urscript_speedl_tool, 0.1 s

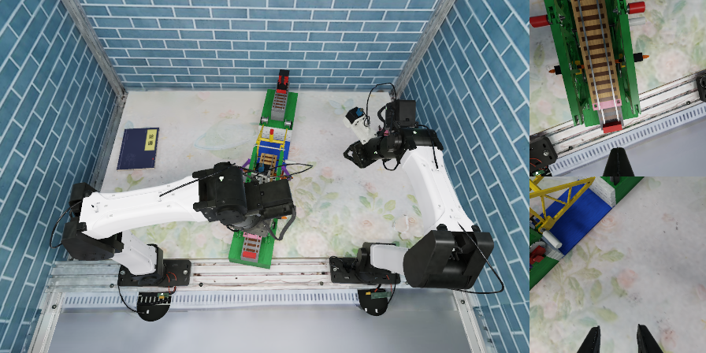R 265 680 470, -34 82 46, 83 4 55, 30. L -9 638 245, 16 95 26, 94 -7 -33, 0. Camera 890, 2 87 49, 100 -2 0

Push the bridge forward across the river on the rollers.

speedl(in_tool([-0.003, 0.002, -0.002, 0.01, -0.02, 0.00]), a=5) # right
rq_move(170) # right
speedl(in_tool([-0.111, 0.016, 0.099, 0.08, 0.11, -0.09]), a=5) # left
rq_move(255) # left
